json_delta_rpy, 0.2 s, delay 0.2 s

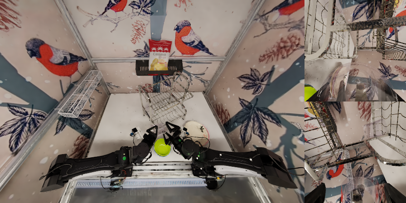R 203 -23 227, 83 55 -8, -20 16 -97, 90. L 184 51 229, 85 -48 -22, 14 -20 97, 79. Camera -48 62 797, 64 0 -77, -1 -100 -1

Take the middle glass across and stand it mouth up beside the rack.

{"right": {"position": {"x": 16.9, "y": 0.0, "z": -3.0}, "rotation": {"roll": -10.2, "pitch": -6.3, "yaw": 3.3}, "grip": 1.00}, "left": {"position": {"x": 2.6, "y": 11.3, "z": 6.0}, "rotation": {"roll": 11.0, "pitch": -1.2, "yaw": 0.5}, "grip": 0.42}}
